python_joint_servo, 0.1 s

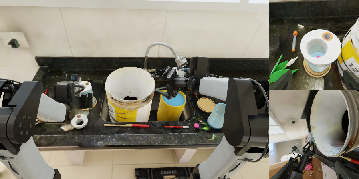R joints -5 92 53 -4 -54 51, 395 -127 218, 50 77 -40, -19 -36 -92, 76. L joints -2 97 32 31 0 0, 412 217 113, 84 -2 -55, -3 -100 -1, 92. Camera -120 6 702, 70 -6 -71, -4 -100 4
right.servo_j([-0.081, 1.611, 0.933, -0.074, -0.935, 0.893])
right.gripper.move(0.076)
left.servo_j([-0.029, 1.687, 0.560, 0.544, -0.002, 0.002])
left.gripper.move(0.092)

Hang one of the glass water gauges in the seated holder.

right.servo_j([-0.142, 1.695, 1.116, -0.317, -0.870, 0.609])
right.gripper.move(0.073)
left.servo_j([-0.023, 1.667, 0.553, 0.528, 0.011, 0.007])
